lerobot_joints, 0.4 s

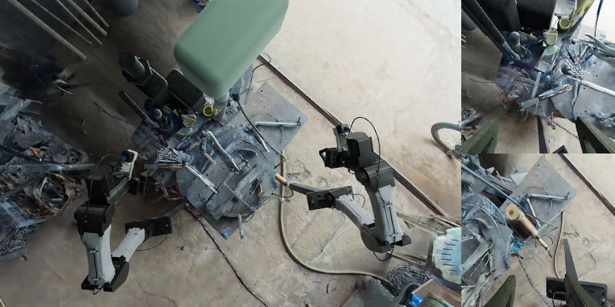R joints 9 66 81 -84 -10 15, 210 -360 1066, 32 22 -92, -3 -97 -24, 54. L joints -14 73 96 -79 11 12, 263 325 1130, 47 -32 -82, -50 -86 5, 83. Camera 212 0 2073, 5 0 -100, -16 -99 -1
{"right_j1.pos": 8.9, "right_j2.pos": 65.8, "right_j3.pos": 80.5, "right_j4.pos": -84.0, "right_j5.pos": -9.6, "right_j6.pos": 14.9, "right_grip.pos": 59, "left_j1.pos": -13.9, "left_j2.pos": 73.3, "left_j3.pos": 95.8, "left_j4.pos": -79.4, "left_j5.pos": 11.2, "left_j6.pos": 12.2, "left_grip.pos": 90}

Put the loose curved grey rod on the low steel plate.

{"right_j1.pos": 39.0, "right_j2.pos": 55.5, "right_j3.pos": 63.8, "right_j4.pos": -69.0, "right_j5.pos": -14.1, "right_j6.pos": 62.0, "right_grip.pos": 32, "left_j1.pos": -38.3, "left_j2.pos": 77.3, "left_j3.pos": 96.5, "left_j4.pos": -68.7, "left_j5.pos": 15.5, "left_j6.pos": 14.5, "left_grip.pos": 84}
